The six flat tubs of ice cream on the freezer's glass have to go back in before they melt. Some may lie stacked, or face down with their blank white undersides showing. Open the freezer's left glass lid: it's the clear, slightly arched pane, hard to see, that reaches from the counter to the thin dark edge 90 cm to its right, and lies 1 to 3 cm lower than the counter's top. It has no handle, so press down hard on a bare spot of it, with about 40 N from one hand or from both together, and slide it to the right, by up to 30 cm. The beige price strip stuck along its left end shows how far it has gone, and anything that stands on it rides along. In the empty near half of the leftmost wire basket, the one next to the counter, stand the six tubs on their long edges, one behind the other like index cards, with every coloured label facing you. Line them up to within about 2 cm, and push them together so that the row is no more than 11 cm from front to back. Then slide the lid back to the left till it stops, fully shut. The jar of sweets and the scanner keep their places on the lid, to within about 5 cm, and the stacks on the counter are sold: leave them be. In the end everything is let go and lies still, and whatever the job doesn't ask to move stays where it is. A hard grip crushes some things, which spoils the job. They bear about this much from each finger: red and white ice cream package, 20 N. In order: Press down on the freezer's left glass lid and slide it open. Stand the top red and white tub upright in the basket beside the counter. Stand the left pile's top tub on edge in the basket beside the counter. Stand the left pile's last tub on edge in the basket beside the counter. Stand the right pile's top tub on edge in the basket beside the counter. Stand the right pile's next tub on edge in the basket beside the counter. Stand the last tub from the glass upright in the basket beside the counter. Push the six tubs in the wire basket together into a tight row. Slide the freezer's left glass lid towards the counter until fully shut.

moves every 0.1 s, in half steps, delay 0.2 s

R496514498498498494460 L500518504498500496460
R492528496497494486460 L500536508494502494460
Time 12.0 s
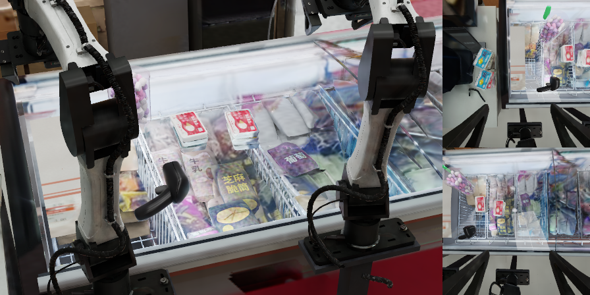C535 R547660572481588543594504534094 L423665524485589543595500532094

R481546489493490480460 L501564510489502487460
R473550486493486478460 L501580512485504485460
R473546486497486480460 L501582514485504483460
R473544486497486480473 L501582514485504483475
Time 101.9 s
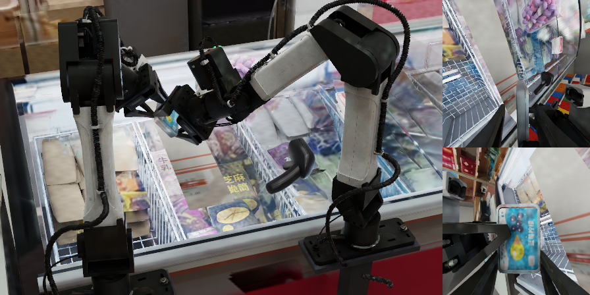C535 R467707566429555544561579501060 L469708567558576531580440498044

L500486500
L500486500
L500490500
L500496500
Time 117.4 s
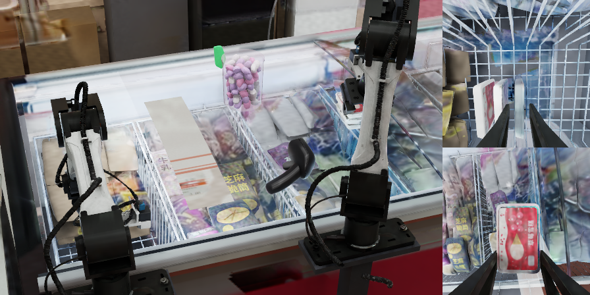C535 R575732613485589543597503525062 L436805564531594513532502405030

L495382514508500502500
L495380514512500503500
L500382506512500503500
L502382492510500503500
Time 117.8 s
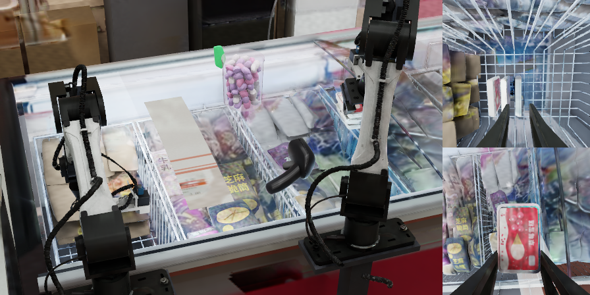C535 R575732613485589543597504526060 L436795564531594513532503405030

L500402498510500503500
R498494494496500500500 L502402498510500503500
R497486488494500500500 L502400492510500503500
R495480482490500501500 L507390480508500502500
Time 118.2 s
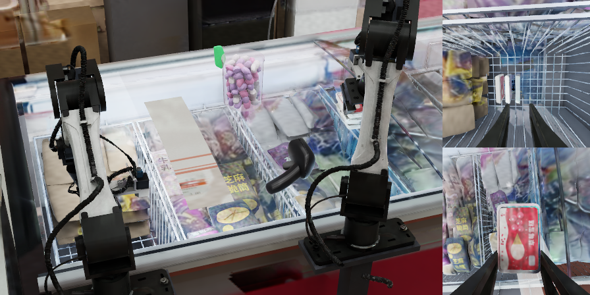C535 R575732613485589543597504526060 L437780563530594517532506406030

R497478482490500501500 L505402488508500502500
R495452484492500502500 L509382484508498500500
R495428486494500502500 L514366473504496498500
R474398491502500506500 L524344465500488492500
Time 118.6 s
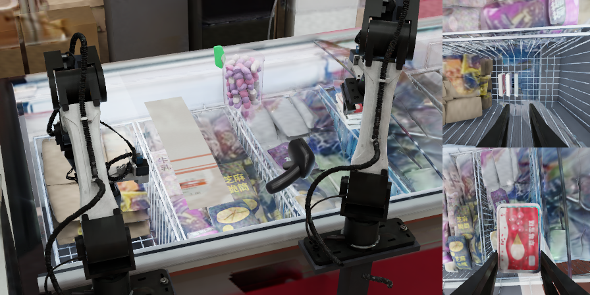C535 R575732612485590541597505525060 L437769560530594518532508406030

R454374497509502511500 L528330473501482488500
R428390496513504515500 L531356484499476484500
R406416491513504521500 L533386486493472482500
R397448486511504525500 L532408494491472479500
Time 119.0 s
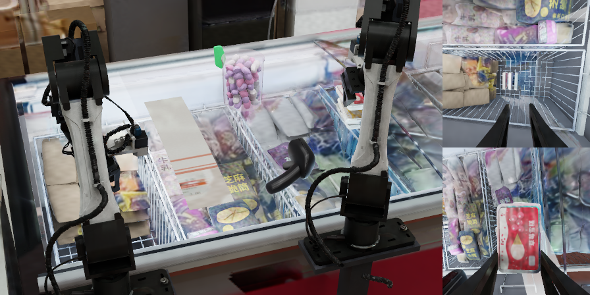C535 R572722608483591538597508524060 L439747558530593522538509408030

R399474472505506526500 L530418508493470482500
R404482469503508526500 L527416520497470482500
R407474475507510524500 L527416524499470482500
R430468492513510519500 L523430521503480486500
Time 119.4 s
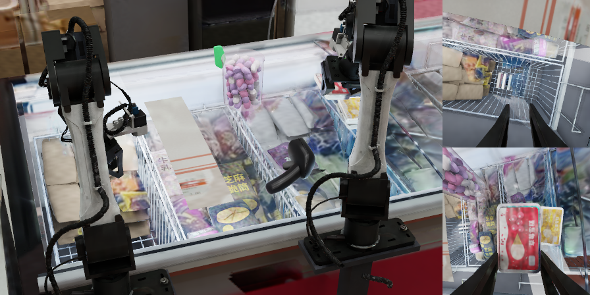C535 R558716604474589539596517524060 L442738555535592519552498415030

R432464496515510521500 L527430518503480486500
R426466496515510521500 L529428518501480486500
R412468489513508525500 L531422524501476484500
R428466496513506521500 L527426524505482488500
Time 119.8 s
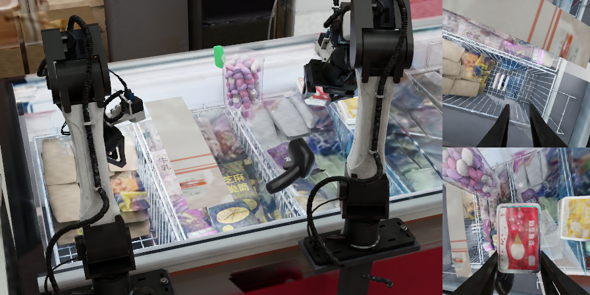C535 R547715599468587539595526520060 L443733556538590519563490423030

R430464496513508521500 L527428520505482486500
R426464496513510523500 L529426518503480486500
R411466487513510525500 L531420522501476484500
R428468494513508521500 L529426522505482486500
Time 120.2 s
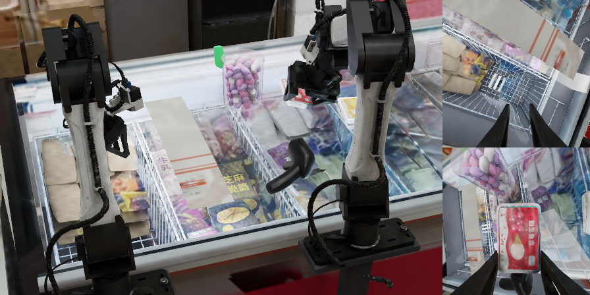C535 R536714595462584539592534518060 L445729558541589520571482432030

R430466496515510523500 L529426520505482486500
R428464496515512523500 L529428518503480486500
R414462489515512527500 L531422520501476484500
R430462498515510521500 L529428520505482486500
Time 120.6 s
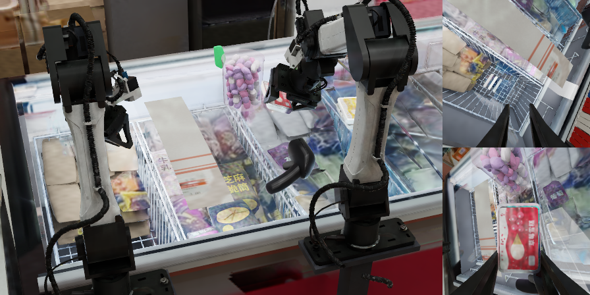C535 R525713591456581539590541516060 L447725559544587520577474442030

R434460502515514523500 L529426520505482486500
R432462502515516523500 L531426518503480486500
R418462493515514525500 L531420522503478484500
R432462498517512523500 L529426518507484486500
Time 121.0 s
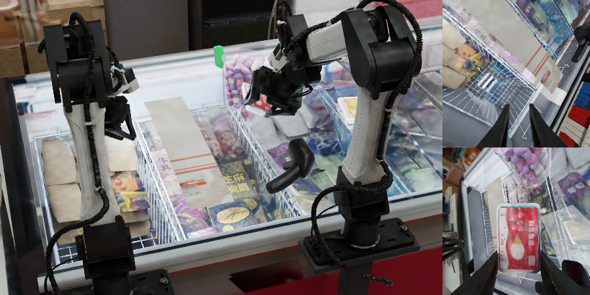C535 R514712586449577540586550514060 L450721560547586521582467453030

R434458502517514525500 L529426518505482486500
R432456500517516527500 L529424518503480486500
R418454495516516529500 L531420522503478484500
R430454498517514525500 L529426518507482488500
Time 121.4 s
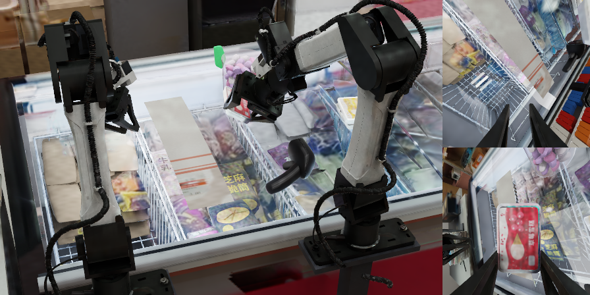C535 R503712581444573540581557511060 L452717562550584522584459465030

R432452502517516527500 L529428516505482486500
R430454500514518529500 L529424516505480486500
R416458491512518531500 L531418520505478484500
R432462496513514527500 L529422518507482488500
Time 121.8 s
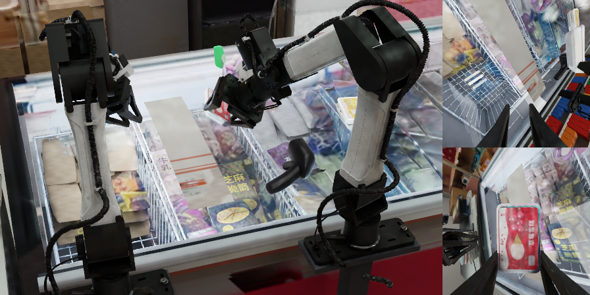C535 R492710577439567541576564509060 L454713563552582523585453478030

R434472494507514526500 L529422518507482488500
R440486493503514522500 L527424518507482488500
R439494487501512520500 L525424517507482490500
R441494485501510518500 L525426515509486490500
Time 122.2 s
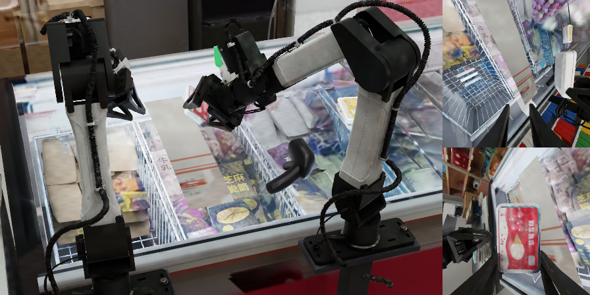C535 R482706572433561543570571508060 L456709565554581525584447491030

R454488495503512518500 L523430513510490493500
R462486502505512516500 L523432511512492493500
R466484504507510514500 L521434511514494495500
R468484504507508514500 L521434511514496497500
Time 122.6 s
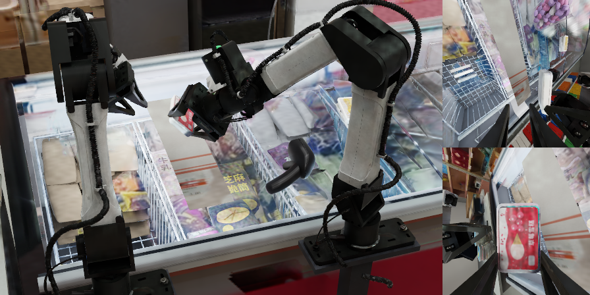C535 R475709567431560540567574504060 L458707566554580526583444500030

R470484506507508512500 L521436511516496497500
R472482506507508512500 L519436511516498497500
R470482506507508512500 L519438511516498497500
R470480506507506512500 L519438511516498497500
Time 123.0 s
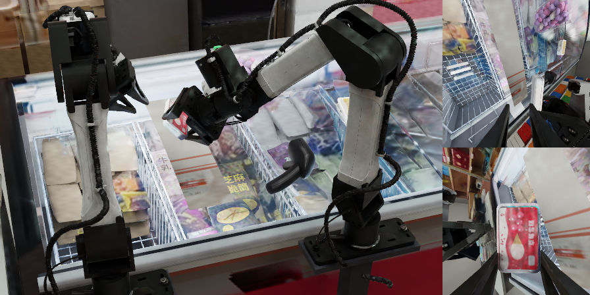C535 R472710565430559540565576502060 L459705566555579527581442507030

R471480508509506513500 L519440511518500499500
R475476513509506513500 L520440509518502499500
R477474515511508513500 L518440509520504499500
R479474517511508511500 L517440511522504501500
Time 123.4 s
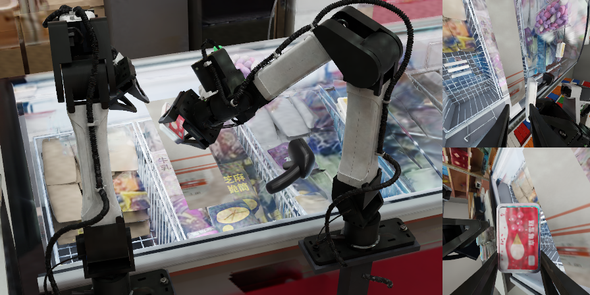C535 R470711564430560539565576500060 L459705566555579527580441511030

R481474517511506511500 L518442509522504501500
R481476517511506511500 L516442509522504501500
R481474517511506511500 L514448509520504501500
R483476513510504509500 L508468508514504501500
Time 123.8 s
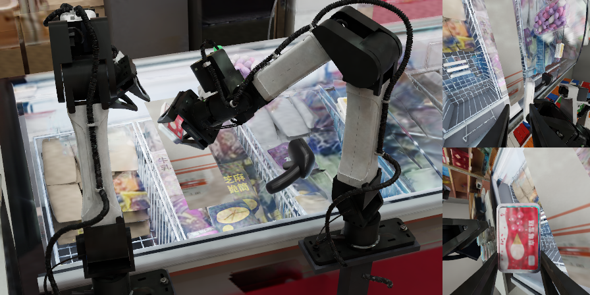C535 R469710564429559540564577500060 L460703566555579528580440510030

R487478511508504508500 L501488510508502500500
R489482509506502506500 L500502508
R494486508 L500506506
R496492504 L500506504
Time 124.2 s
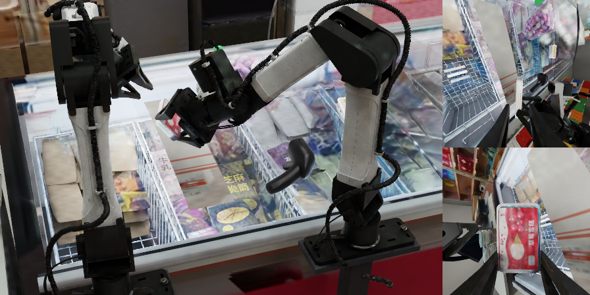C535 R468709565429556543562578501060 L461697567556577532580440505030

R496494502 L500506502
R496496500 L500506500
R498496500 L500508500
L500508500
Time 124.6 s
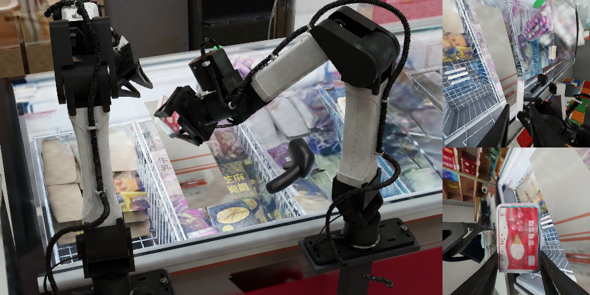C535 R468707566428554544561579502060 L461697568555576533580440504030

L500508500
L500506500
L500506500
L500506500
L500506500
L500506500
L500506500
L500506500
L498506500
L498506500
L506514498498502500514
L514520499500502500514
L522526497502504500508
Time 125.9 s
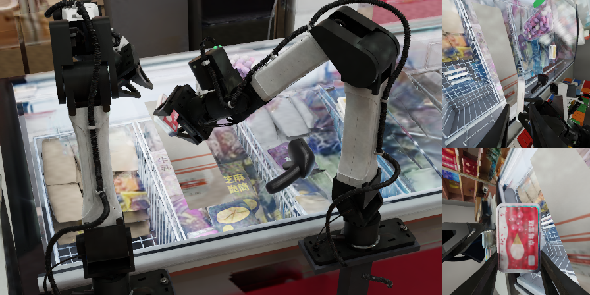C535 R467707566428554544561580502060 L461697568556576533580440504033

L526536495
L518526497
L514518501504500500500
L512514503
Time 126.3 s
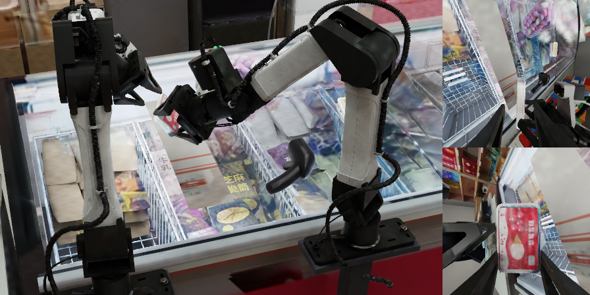C535 R467707566428554544561580502060 L465701567557576531580440501044

L512516499502498500500
L510512497
L508508498502498500500
L508510496
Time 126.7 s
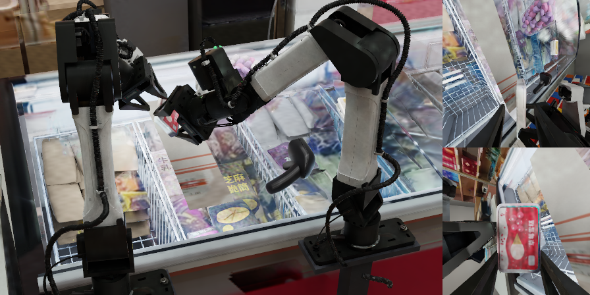C535 R467707566428554544561579502060 L467704568557576531580440498044

L510512497
L510512495500498500500
L506506496
L500502496
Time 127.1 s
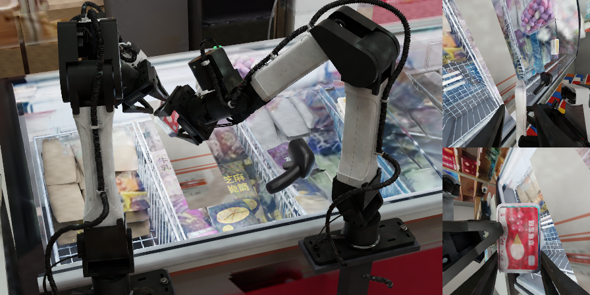C535 R467707566428554544561579502060 L469706568558576531580440497044

L498502496
L498502494
L498502494
L498498494
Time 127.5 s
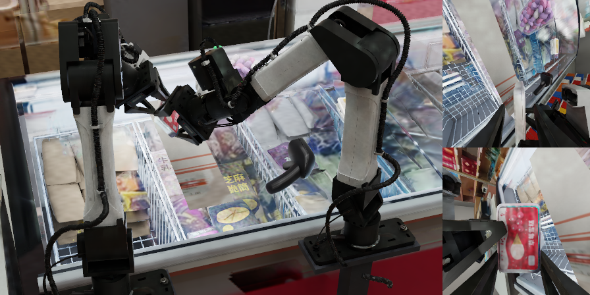C535 R467707566428554544561579502060 L470706568558575532580440496044

L498492498
L498490500
L498490500
L498490500
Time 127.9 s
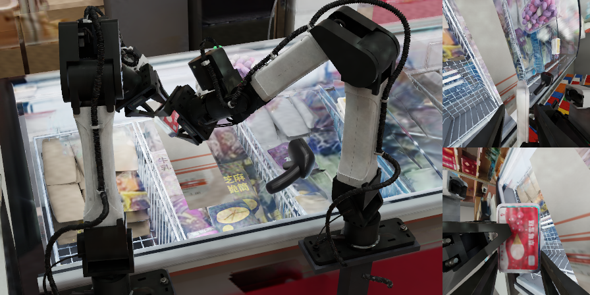C535 R467707566428554544561579502060 L470708567558576531580440498044

L498490500
L498492500
L498496500
hold
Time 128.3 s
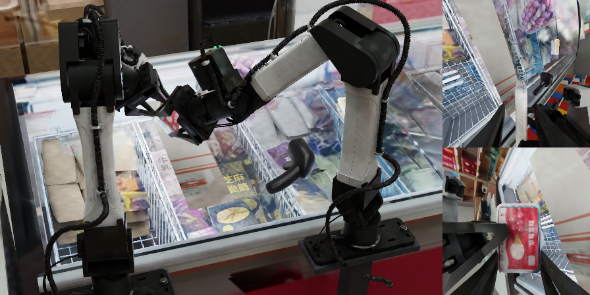C535 R467707566428554544561579502060 L470707567558575532580440498044

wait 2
L500502500500500500495
L500502500500500500495
L500502500500500500494
L500502500500500500494
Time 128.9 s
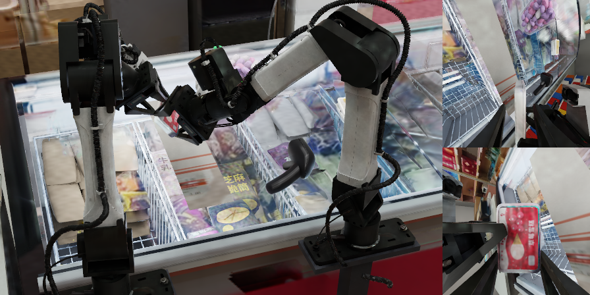C535 R467707566428554544561579502060 L470707567557576532580440498042

L500500500500500500494
L500500500500500500494
L500500500500500500494
L500500500500500500494
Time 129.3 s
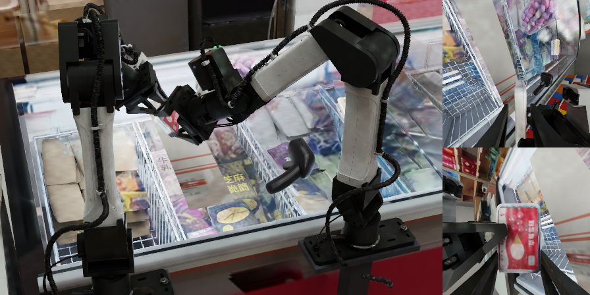C535 R467707566428554544561579502060 L470707567557576532580440498033

L500500500500500500494
L500500500500500500494
L500500500500500500494
L500500500500500500494
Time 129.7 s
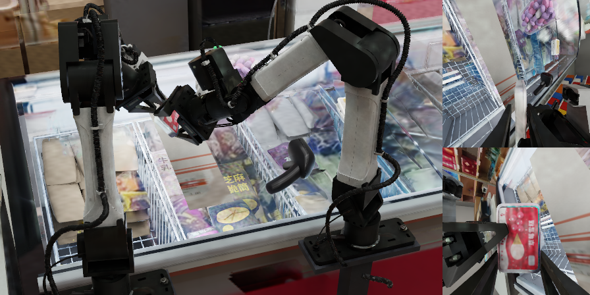C535 R467707566428554544561579502060 L470707567557576532580440498023

L500500500500500500494
L500500500500500500495
hold
hold
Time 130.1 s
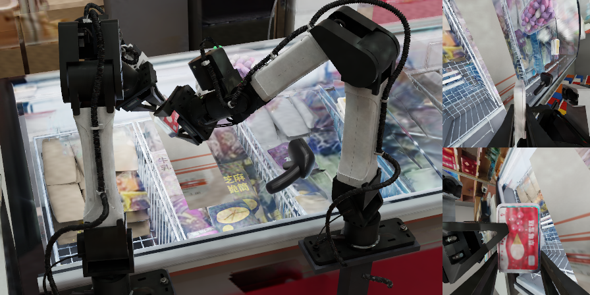C535 R468707566428554544561579502060 L470707567557576532580440498015

hold
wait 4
R500500500500500500526
R500500500500500500526
R500500500500500500515
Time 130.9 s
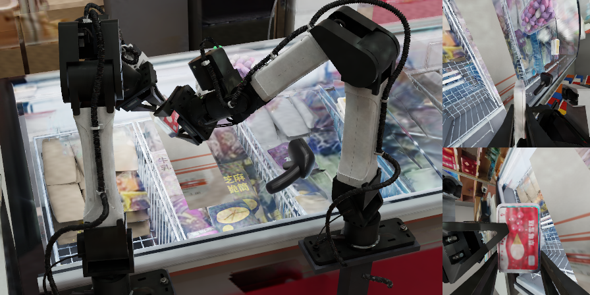C535 R468707566428554544561579502060 L470707567557576532580440498015

R498496502
R496496502 L502500496
R496496502
R517496487498500498500
R536496472492498494500
R564492463491496489500 L499504490498504502500
R586496459489494483500 L493508484498510504500
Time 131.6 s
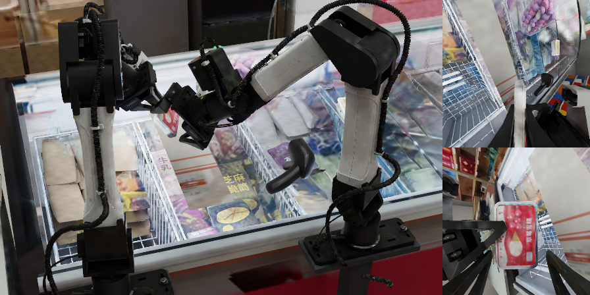C535 R468707565429555543562579502085 L469707568556576533581441498015

R586516463487494481500 L491510483498512506500
R597544483483496473500 L487512483501518510500
R604570496482494465500 L481514487505522514500
R608578502482494463500 L474514491509524517500
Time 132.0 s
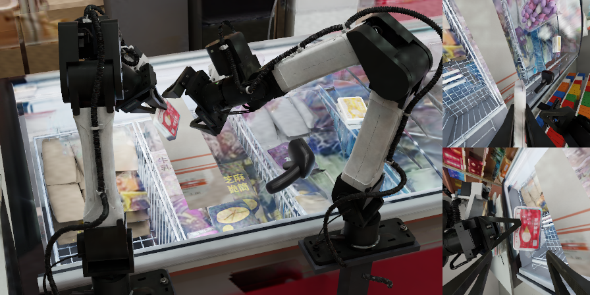C535 R474696563426551543559580505085 L470707566557577530581441496015

R608574504484492463500 L468516496511526517500
R602568504486490465500 L466516500513528519500
R602566506486490465500 L464516502515530519500
R574558494486492471500 L472518504509524515500
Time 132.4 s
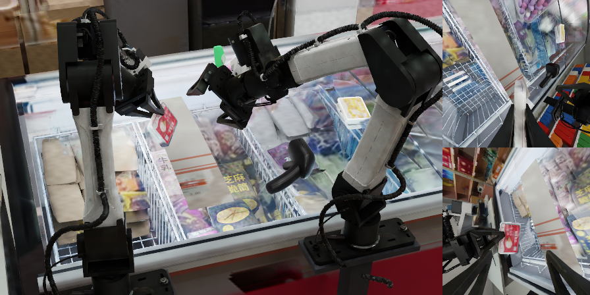C535 R487698568432559544566575504085 L468709563556579527583446486015

R570550496487492473500 L472522502507524516500
R574540502489492473500 L470526502507526516500
R589536519491494473500 L468528502509528519500
R569530512491494477500 L470526504507522514500
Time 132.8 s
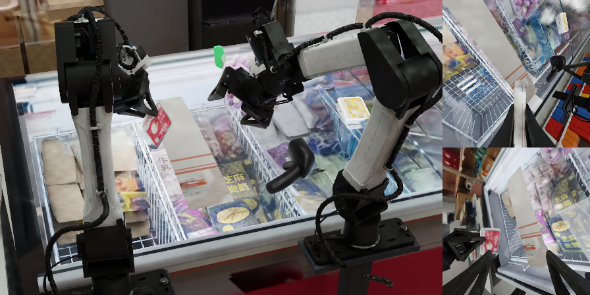C535 R499704573439567542575565504085 L464709562553581526584454471015

R564532508491492477500 L470526504507522514500
R568540508489492475500 L470526504507526516500
R583544519487494473500 L466528502509528519500
R566544510485494477500 L470526502505522514500
